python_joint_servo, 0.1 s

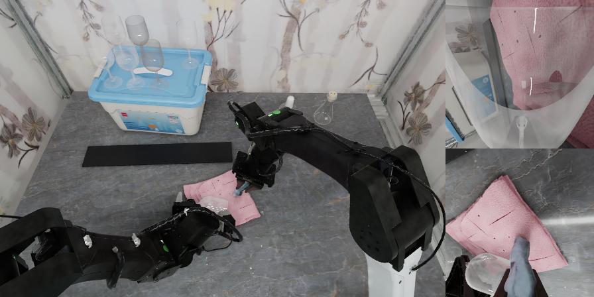R joints 31 120 95 -60 -17 45, 332 -45 67, -9 29 -95, -23 -94 -26, 21. L joints -55 99 32 19 -43 57, 295 93 37, 84 0 -54, -54 7 -84, 6. Camera -6 -2 712, 58 2 -81, 2 -100 -1
right.servo_j([0.547, 2.093, 1.657, -1.051, -0.302, 0.784])
right.gripper.move(0.021)
left.servo_j([-0.964, 1.723, 0.562, 0.324, -0.747, 0.992])
left.gripper.move(0.006)

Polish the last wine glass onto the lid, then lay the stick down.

right.servo_j([0.553, 2.120, 1.640, -1.091, -0.303, 0.781])
right.gripper.move(0.000)
left.servo_j([-0.868, 1.848, 0.679, 0.245, -0.742, 1.012])
left.gripper.move(0.000)
